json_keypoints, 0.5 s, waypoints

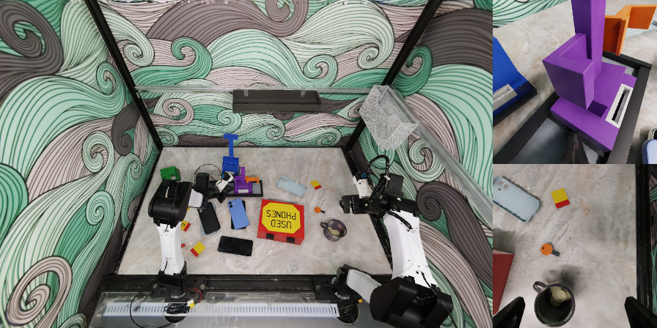R 266 -367 190, 52 2 -85, 6 -100 1, 93. L 432 128 26, 49 -75 -44, -83 -56 3, 0. Camera -120 60 894, 64 0 -77, 0 -100 1
{"right": {"points": [203.1, -369.3, 291.6, 262.7, -310.4, 188.8, 269.4, -423.2, 190.2]}, "left": {"points": [373.5, 218.4, 79.0, 424.1, 122.8, 26.2, 440.7, 134.0, 25.6]}}

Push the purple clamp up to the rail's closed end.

{"right": {"points": [202.0, -368.9, 290.8, 262.5, -310.1, 188.5, 268.6, -422.9, 189.6]}, "left": {"points": [373.2, 187.7, 80.7, 427.6, 94.2, 27.6, 443.9, 105.8, 27.7]}}
